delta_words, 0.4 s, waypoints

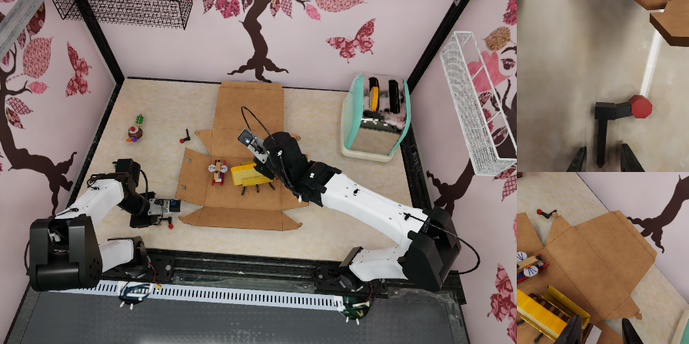R 24 685 475, -36 50 79, 59 -53 60, 32. L -298 901 344, 25 97 1, 7 -1 -100, 27. Camera 915, 2 87 50, 100 -2 0

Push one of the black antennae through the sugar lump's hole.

R right 0 tipaway 0 open 1 L away 2 tipaway 0 close 13
